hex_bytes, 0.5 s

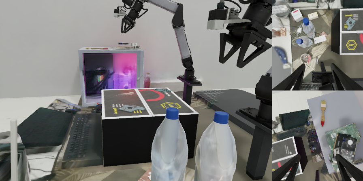R -79 -26 1250, -52 85 7, 13 0 99, 91. L 253 59 491, -41 91 -6, -16 -1 99, 69. Camera 507, 0 29 96, 100 -1 0

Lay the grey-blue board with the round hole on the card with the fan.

7545168278C98016C4000800800800800800800402
